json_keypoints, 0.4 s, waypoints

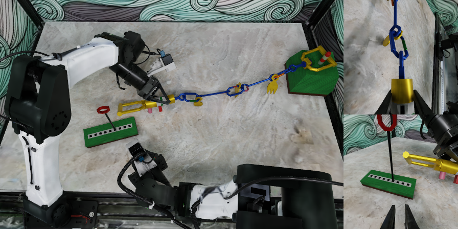R 172 99 87, 79 56 -26, 58 -81 0, 12. L 337 21 86, -33 -74 -58, -70 -23 68, 28. Camera -2 -18 698, 42 3 -91, 2 -100 -2
{"right": {"points": [77.8, 31.3, 118.5, 162.7, 111.9, 87.4, 181.4, 85.6, 87.2]}, "left": {"points": [376.7, 110.4, 155.5, 320.6, 15.6, 102.2, 354.0, 26.4, 69.4]}}

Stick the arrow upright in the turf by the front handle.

{"right": {"points": [77.8, 31.3, 118.5, 163.0, 111.4, 87.4, 181.1, 86.0, 87.2]}, "left": {"points": [383.7, 99.9, 156.2, 359.7, 11.0, 78.6, 378.1, 14.4, 71.6]}}
